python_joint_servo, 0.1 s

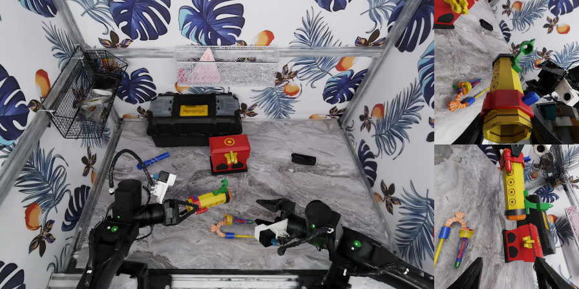R joints 53 37 29 -13 -3 -59, 165 -67 230, 51 78 -36, 61 -3 79, 60. L joints -8 39 31 -28 59 -27, 176 136 231, 31 -90 -31, -41 -42 81, 48. Camera -122 54 900, 63 1 -78, 1 -100 0
right.servo_j([0.933, 0.653, 0.507, -0.219, -0.052, -1.037])
right.gripper.move(0.060)
left.servo_j([-0.132, 0.675, 0.543, -0.495, 1.022, -0.466])
left.gripper.move(0.048)

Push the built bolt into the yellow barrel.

right.servo_j([1.122, 0.780, 0.552, -0.217, 0.503, -0.896])
left.servo_j([-0.323, 0.966, 0.607, -0.093, 0.931, -1.041])
left.gripper.move(0.038)
